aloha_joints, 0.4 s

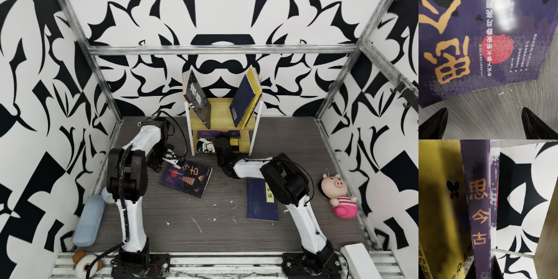R joints 40 133 84 33 37 -79, 531 2 99, 97 2 -25, 25 0 97, 9. L joints -6 120 95 -65 -5 106, 403 277 58, 1 8 -100, -93 37 2, 84. Camera -120 67 891, 62 -1 -78, -1 -100 0
[-0.111, 2.087, 1.661, -1.126, -0.083, 1.855, 0.93, 0.701, 2.326, 1.464, 0.568, 0.654, -1.386, 0.10]

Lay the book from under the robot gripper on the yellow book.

[-0.111, 2.087, 1.661, -1.126, -0.083, 1.855, 0.93, 0.700, 2.332, 1.470, 0.549, 0.635, -1.387, 0.00]
